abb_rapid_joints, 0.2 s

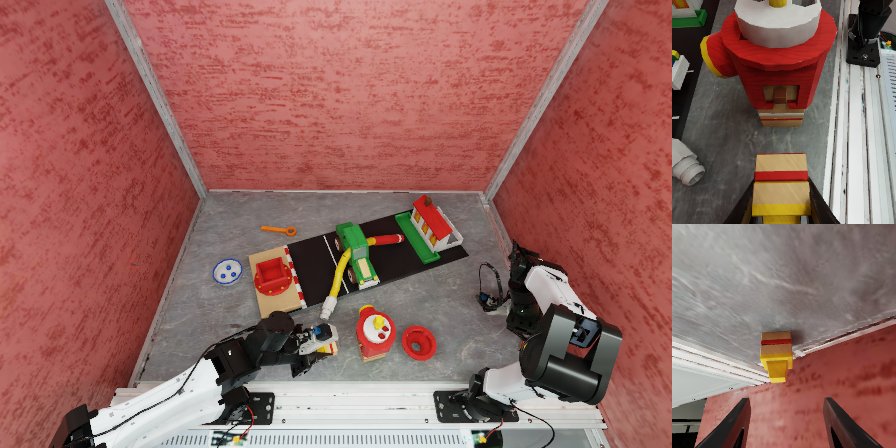R joints -24 85 54 -64 29 -76, 165 -470 82, -27 -42 -87, 80 -60 4, 52. L joints -52 38 19 -18 18 13, 110 72 113, 21 -79 -57, -97 -26 1, 31. Camera -119 58 886, 63 -1 -78, -1 -100 1
T_ROB_R: MoveAbsJ [-24.5,85.2,54.1,-64.0,29.3,-76.2], vmax, fine, tool0;
T_ROB_R: g_MoveTo 52.3;
T_ROB_L: MoveAbsJ [-52.3,38.5,19.4,-17.9,18.2,13.2], vmax, fine, tool0;
T_ROB_L: g_MoveTo 30.8;

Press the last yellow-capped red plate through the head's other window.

T_ROB_R: MoveAbsJ [-24.5,85.1,52.8,-64.3,29.0,-76.8], vmax, fine, tool0;
T_ROB_R: g_MoveTo 51.4;
T_ROB_L: g_MoveTo 0.0;
